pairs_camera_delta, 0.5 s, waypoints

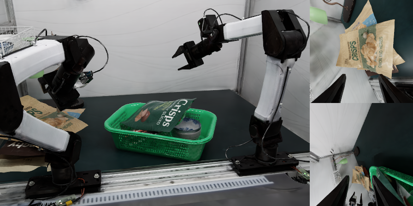R 95 -166 1120, -70 32 64, 42 91 1, 48. L -319 -10 860, -54 47 70, 59 80 -8, 69. Camera 507, 0 -93 -36

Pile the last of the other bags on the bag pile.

R: position x=+0 y=-1 z=+1 rotation rx=-0.2 ry=-0.4 rz=+0.3 grip=-1 | L: position x=-1 y=-34 z=-14 rotation rx=-3.6 ry=+2.8 rz=+5.5 grip=+1
